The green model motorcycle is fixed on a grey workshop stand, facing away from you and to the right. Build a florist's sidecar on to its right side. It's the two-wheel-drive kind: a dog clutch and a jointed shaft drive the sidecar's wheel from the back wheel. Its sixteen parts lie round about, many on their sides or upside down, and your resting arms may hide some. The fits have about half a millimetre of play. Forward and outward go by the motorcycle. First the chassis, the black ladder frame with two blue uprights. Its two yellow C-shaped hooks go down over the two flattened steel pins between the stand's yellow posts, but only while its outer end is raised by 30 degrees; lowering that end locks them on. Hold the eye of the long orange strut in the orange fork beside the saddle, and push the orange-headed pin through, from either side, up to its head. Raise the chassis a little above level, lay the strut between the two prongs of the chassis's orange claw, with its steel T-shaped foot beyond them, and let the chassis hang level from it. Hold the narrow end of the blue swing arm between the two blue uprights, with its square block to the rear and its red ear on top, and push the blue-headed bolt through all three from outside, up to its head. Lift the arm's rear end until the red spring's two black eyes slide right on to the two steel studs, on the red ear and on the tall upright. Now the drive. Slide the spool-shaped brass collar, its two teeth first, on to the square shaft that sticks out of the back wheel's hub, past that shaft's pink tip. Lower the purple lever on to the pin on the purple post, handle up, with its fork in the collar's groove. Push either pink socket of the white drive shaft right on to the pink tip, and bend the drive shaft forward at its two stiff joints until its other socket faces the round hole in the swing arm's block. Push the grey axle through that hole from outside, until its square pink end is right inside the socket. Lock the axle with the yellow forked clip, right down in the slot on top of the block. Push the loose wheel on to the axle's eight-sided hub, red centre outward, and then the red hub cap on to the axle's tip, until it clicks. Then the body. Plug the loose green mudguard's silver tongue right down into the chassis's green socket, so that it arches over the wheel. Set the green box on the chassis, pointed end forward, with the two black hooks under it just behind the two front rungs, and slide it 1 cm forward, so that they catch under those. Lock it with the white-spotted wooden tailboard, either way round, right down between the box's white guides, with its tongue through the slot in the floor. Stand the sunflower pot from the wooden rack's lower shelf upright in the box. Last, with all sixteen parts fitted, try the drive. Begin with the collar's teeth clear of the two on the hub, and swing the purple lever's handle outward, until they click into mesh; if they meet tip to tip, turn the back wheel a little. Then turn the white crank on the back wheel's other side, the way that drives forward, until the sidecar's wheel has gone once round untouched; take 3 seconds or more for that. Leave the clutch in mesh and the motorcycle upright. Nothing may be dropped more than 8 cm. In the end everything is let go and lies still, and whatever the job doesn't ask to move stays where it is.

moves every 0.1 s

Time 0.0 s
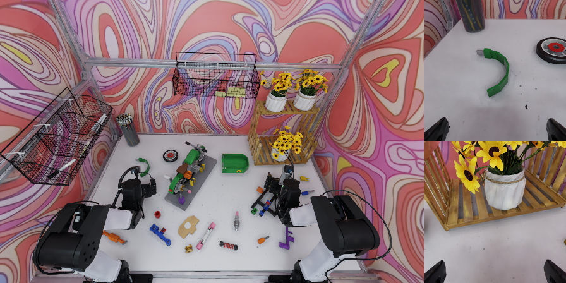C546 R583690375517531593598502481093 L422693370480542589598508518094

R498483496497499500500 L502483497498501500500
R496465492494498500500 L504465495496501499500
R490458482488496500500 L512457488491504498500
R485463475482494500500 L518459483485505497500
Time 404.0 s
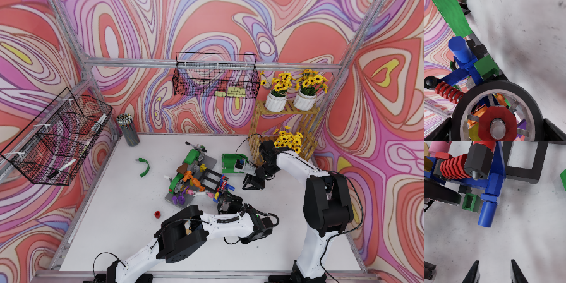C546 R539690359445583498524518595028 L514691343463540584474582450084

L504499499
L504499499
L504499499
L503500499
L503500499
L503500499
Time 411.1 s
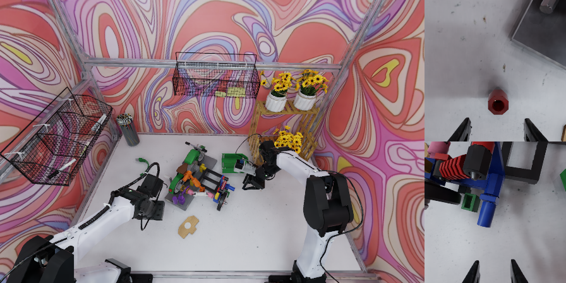C546 R539690359445583498524518595028 L445697331501596527600500497050

L502502501
hold
hold
hold
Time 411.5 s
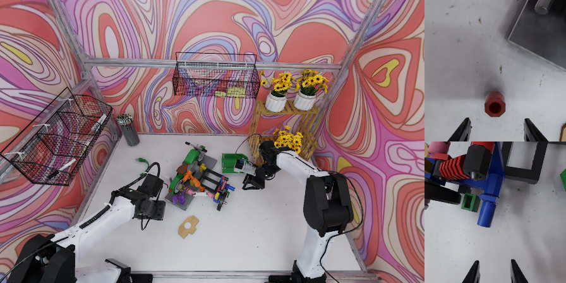C546 R539690359445583498524518595028 L446698332502596527600499496050

hold
L500506502501499500500
L501513505502498500500
L501512505
L501511507
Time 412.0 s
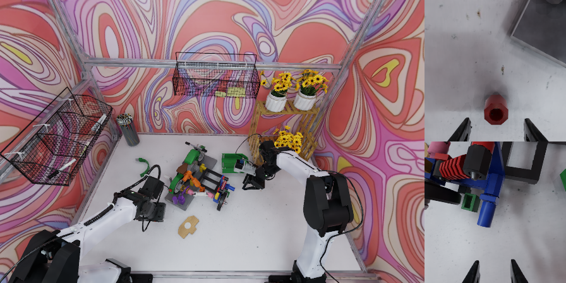C546 R539690359445583498524518595028 L446701332502597526600499496050

L501508509503498499500
L501509508503499499500
L500509507
L500507505501499500500
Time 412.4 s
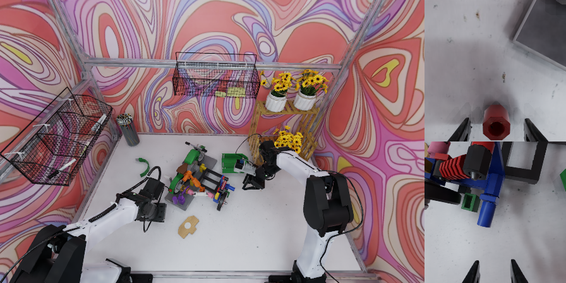C546 R539690359445583498524518595028 L446705333502596527600499497050

L500506504
L500507501499499501500
L499507500
L499505500
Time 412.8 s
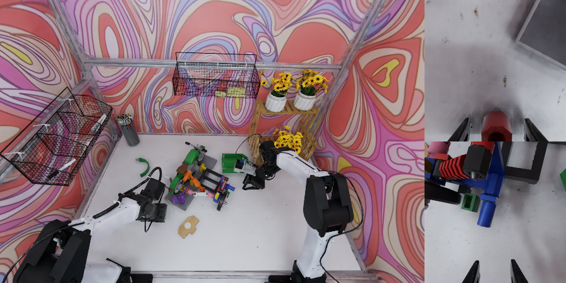C546 R539690359445583498524518595028 L446707333502597526600499497050

L499502501
hold
hold
hold
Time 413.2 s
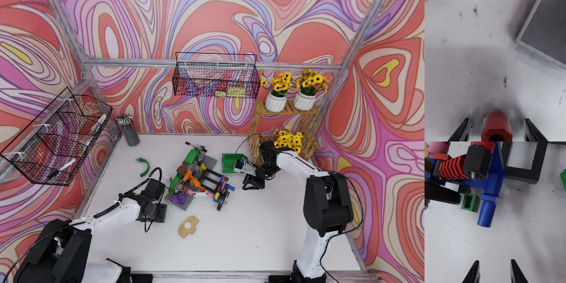C546 R539690359445583498524518595028 L446707333502597526600499497050

L499500501500499500460
L499500501500499500460
L500500501500499500469
L500499501500500500478
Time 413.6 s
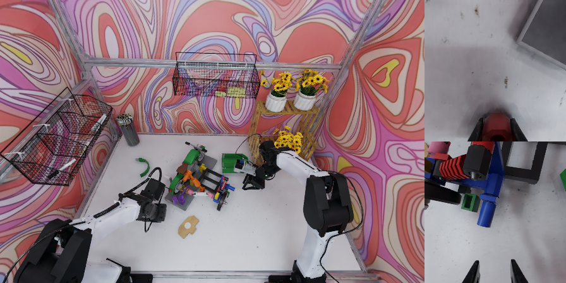C546 R539690359445583498524518595028 L445707333501597526600499497024

L500499501500500500478
L500499501500500500478
R498490496500501504514 L499490497499500501490
R497481491500503509514 L499481494497500501490
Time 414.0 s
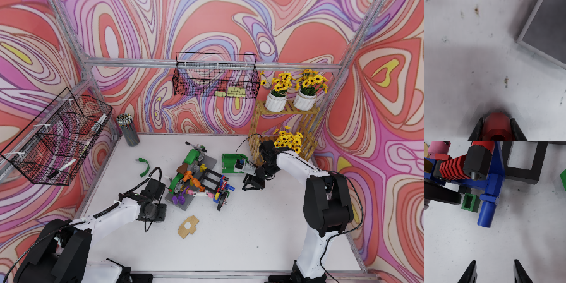C546 R538690359444583497523519595038 L445707333501597525600500497024

R492473485500505516508 L500470497498500498490
R488466482501508521500 L501460502501499495490
R485466485502508523500 L503454501500499489490
R483468488502508523500 L505452497498499486490
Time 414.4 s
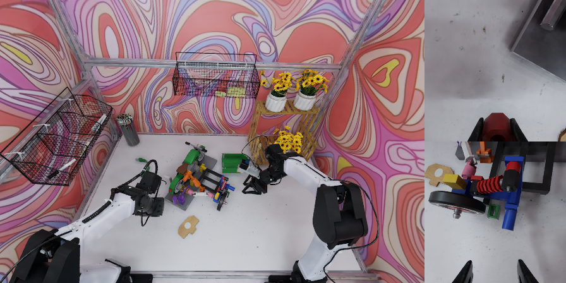C546 R536683352432573501527524593042 L445696335506596527600494500024

R484473492502507521500 L507456493495500485490
R485474493502507521500 L511456490494502484490
R485473494502507521500 L514455488493503482490
R485472494502507520500 L515455488493503482490
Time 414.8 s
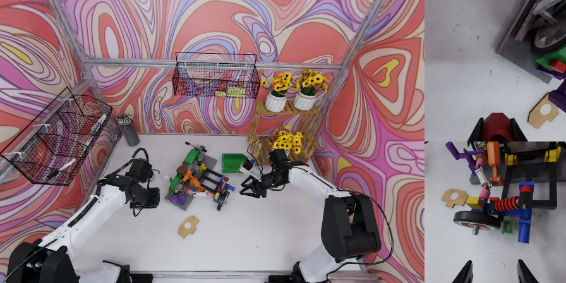C546 R533678348420560506529529591042 L447683336519595524598480504024

R485471494503506520500 L518453488492503481490
R485470494503506521500 L521454487492503481490
R485472494503506520500 L523457487491503482490
R485471494503506520500 L526459487489503481490
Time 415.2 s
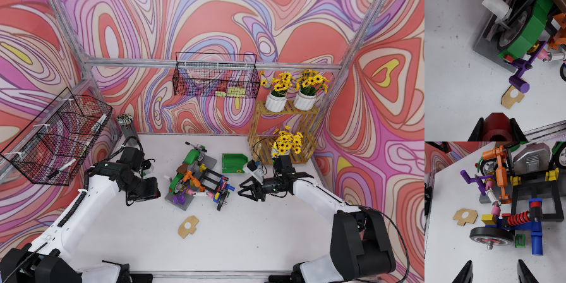C546 R530673345412546513531534589042 L451669336534592520593464504024

R484469494504506520500 L528459487488502481490
R483469494504505520500 L528460488488502481490
R483467494505505521500 L532461488488501481490
R483466495505505521500 L535461488487501480490
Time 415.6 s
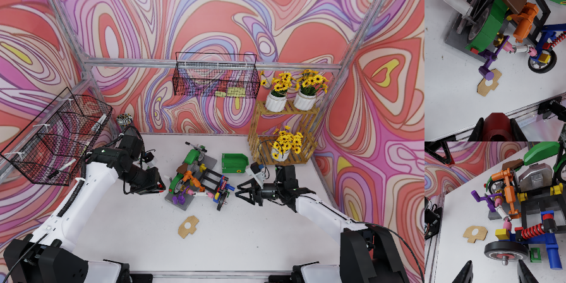C546 R526668341407531520532540586042 L458657337548587512587451507024

R484465495506505520500 L537462488487501481490
R484462495507506520500 L541464488487502481490
R485461494507507521500 L544465488487503481490
R486462495507508520500 L544467489486502481490
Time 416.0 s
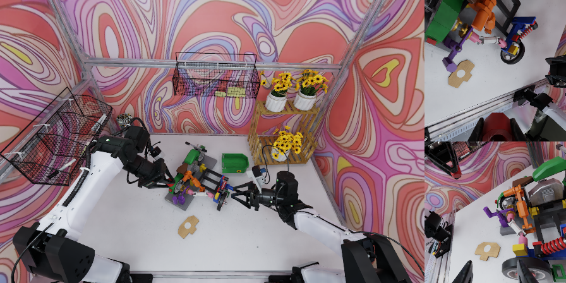C546 R521664337404516524528546584042 L469648337561579504578439512024

R487461496508509520500 L546470490486502481490
R488458497509510521500 L548472491485503481490
R489459496509510521500 L548474491486503482490
R486458495508510520500 L550478493486503482490
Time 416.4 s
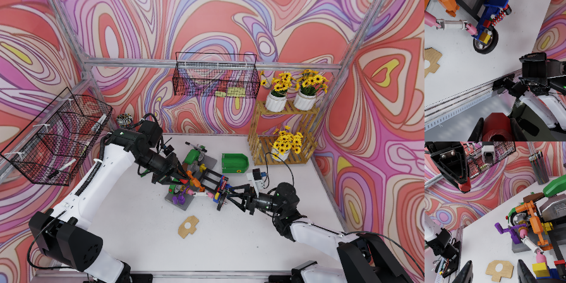C546 R516658334404501529525549583042 L482643336571570493570431518024

R484458496507510518500 L550483494486503482490
R484460496506509516500 L548485496488503482490
R491468500504509513500 L536486498491503485490
R499476503504508510500 L529491498494502487490
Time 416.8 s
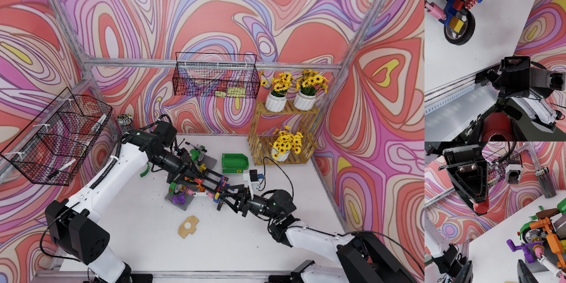C546 R510651332406490532523550583042 L494642336579560485562426526024

R503481505504507508500 L524497497495502490490
R504484503505506506500 L523502495495503491490
R503486501504504505500 L521503495496503492490
R503488500504503504500 L518502496496503493490
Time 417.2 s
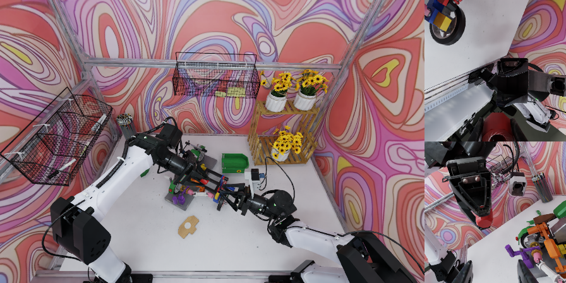C546 R510650333407488535525550583042 L499644336581556483558424528024

R502488500504503504500 L516501496497503493490
R502489499504502504500 L515500495497503494490
R502491499503502503500 L515500494497503494490
R501495500 L515500494497503494490
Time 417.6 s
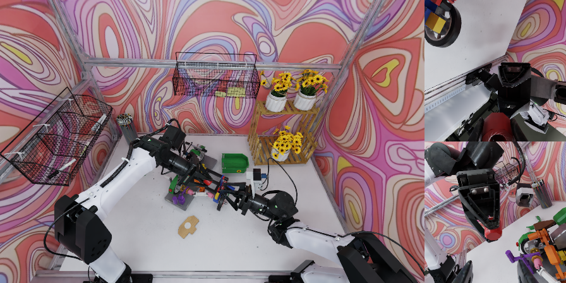C546 R511647333408484537525548584042 L501645336582554482557423529024

R501498500 L513500494497503495490
L510499494497503495490
L508497494497503496490
L507496493497503496490
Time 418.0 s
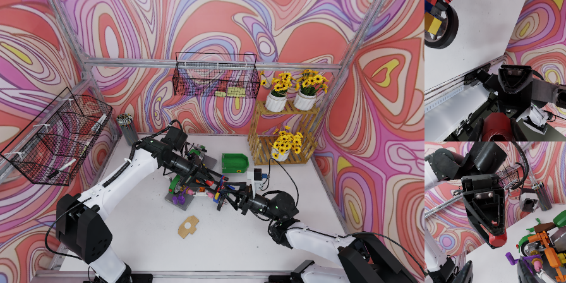C546 R511646333409483537525548584042 L503646336583553482556422529024

L507496493497503496490
L506496493498503496490
L505497494498503497490
L503498496
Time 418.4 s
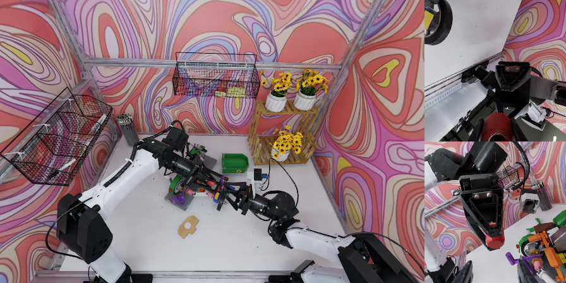C546 R511646333409483537525548584042 L504646335584550479554421530024

L501499498
hold
hold
hold
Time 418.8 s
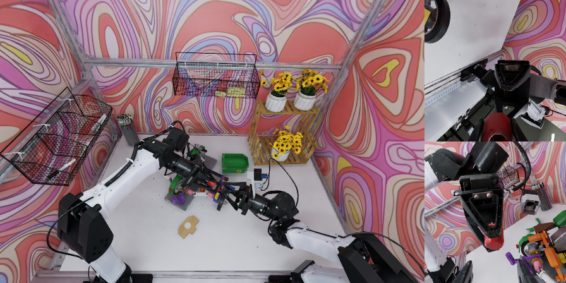C546 R511646333409483537525548584042 L504645335584549478554421530024

R492500504499499498500
R486500507499499497500
R485498507
R485495509
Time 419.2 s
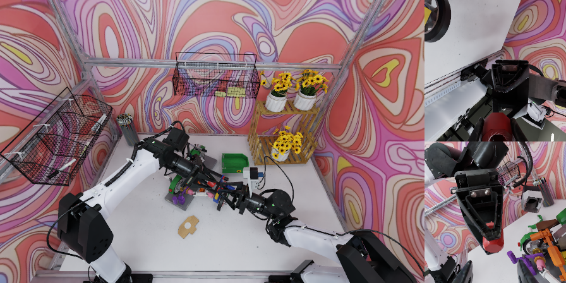C546 R508647333408486536524550583042 L504646335584549478554422530024

R487494509
R487493509
R488492509503502501500
R490492508503502501500
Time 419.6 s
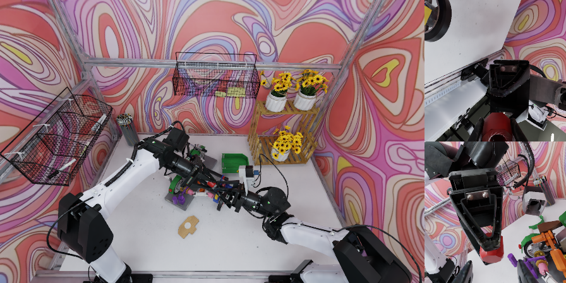C546 R505647334408487536525551583042 L504646334584549477554422530024

R491493507503501501500
R490489505504500501500
R489488505504500501500
R491489504504500501500
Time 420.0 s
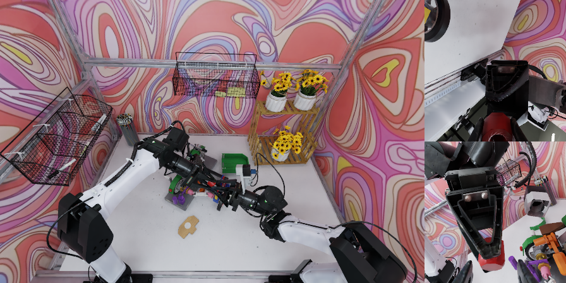C546 R502647335407486535524550583042 L504645335584549478554421530024

R493493504504500501500
R496495505503501500500
R496494504503501501500
R497491503504501501500
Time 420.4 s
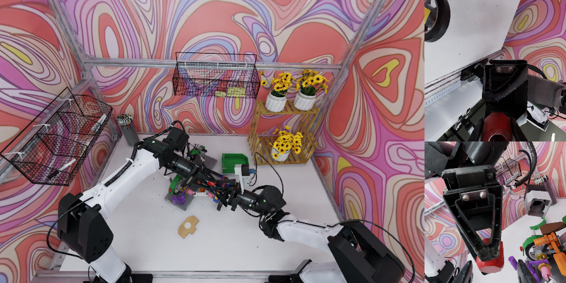C546 R502647335407487535524551583042 L504645335584549478554421530024

R497491503504501501500
R497492503504501501500
R498496502
hold
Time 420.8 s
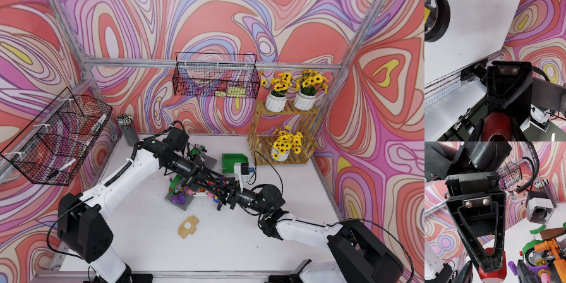C546 R501645336408485536525549584042 L504645335584549478554421530024

hold
hold
hold
R500499500500499500460
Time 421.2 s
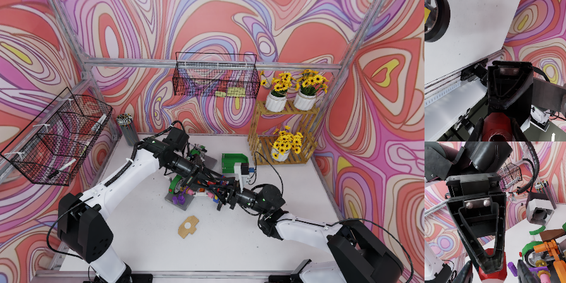C546 R501645336408485536525548584042 L504645335584549478554421530024

R500500500500499500460
R500500500499500500478
R500500500499500500478
R500500500499500500478
hold
L500500500500500500514
L500500500500500500513
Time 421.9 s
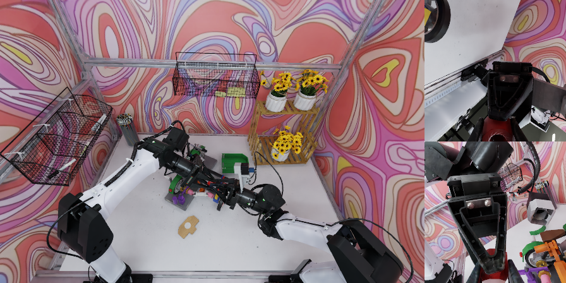C546 R501645336408485535524548584023 L504645335584550478554421530029

L500500500500500500512
hold
hold
hold
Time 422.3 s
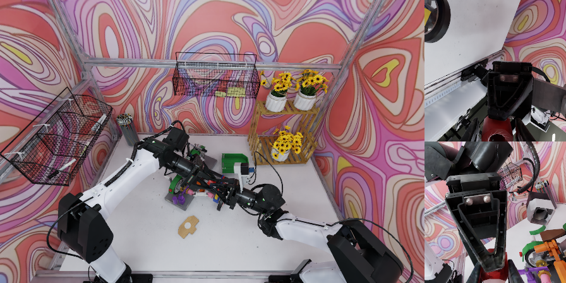C546 R501645336408485535525548584023 L504645335584550478554421530034

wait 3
L495498499
L489495499
L479488503
L469482507
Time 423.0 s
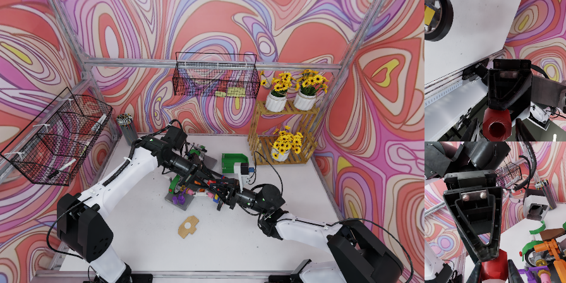C546 R501645336408485536525548584023 L501643336584550479555421529034

R509512499499500498490 L465489511504500500483
R517525499498500496490 L465501507506502502483
R518528498497499495490 L475509501504503502489
R521535497496499493490 L477512503508503503500
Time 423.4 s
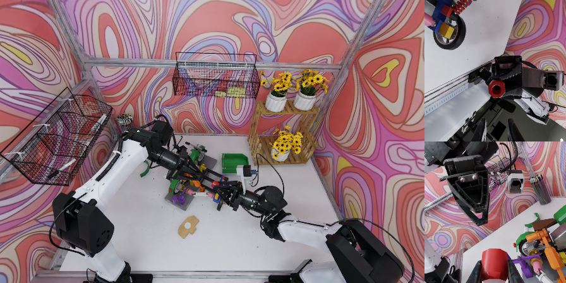C546 R504650337408489537527550582023 L492642340584552483555420525020

R520536495497498493490 L476514507512503504500
R524542494496498491490 L471517510515503506500
R524545493496497490490 L469521511515503507500
R523546493497497490490 L469522510515503508500
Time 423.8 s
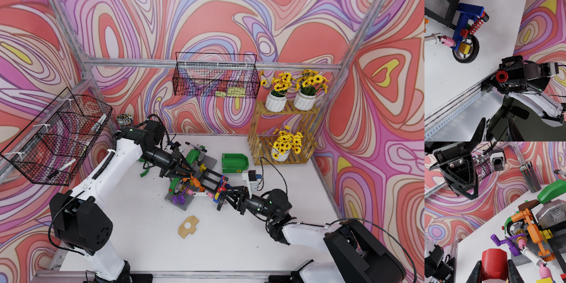C546 R512661337408498539532553579023 L484645345581557489558420511020

R522548492496496489490 L470523510515504509500
R520548491496495489490 L467524511517505510500
R518543490497494490490 L464526514519506511500
R512534489498494492490 L469523511515505510500
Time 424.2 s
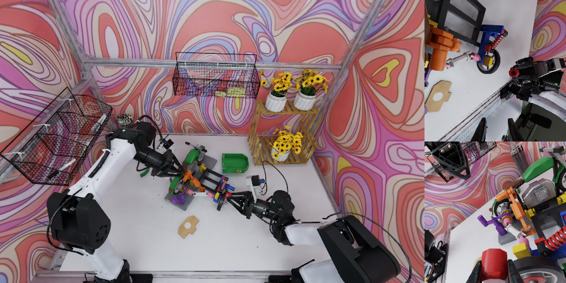C546 R518672337408507538536553577023 L475651350576565497565424497020

R510531489498495493490 L469523513516506511500
R509529490498496494490 L468524515517507512500
R509526492497497495490 L471523513514506510500
R509526492496497495490 L468527515514507511500
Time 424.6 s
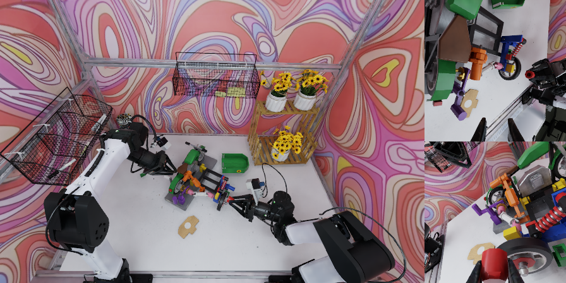C546 R521677336408512536537553577023 L466656354570572504571432482020

R509524492497497495490 L467529517514508513500
R509523492497498495490 L471526515512507512500
R508524492496498496490 L468527516512508513500
R508523492496498496490 L466528516513509514500
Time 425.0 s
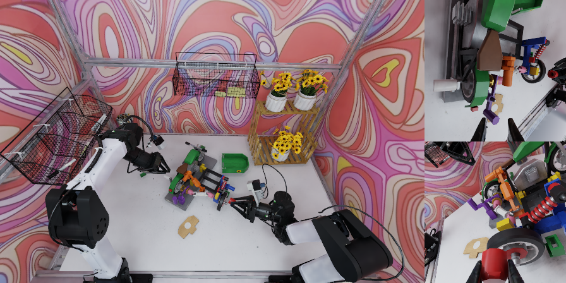C546 R523681336408515536538552576023 L457662360562578509576443469020

R507521493497498497490 L469526514511508512500
R507519493498498497490 L467528515511509513500
R507518493499497497490 L466529516511510515500
R506516493499497498490 L469527515509509514500
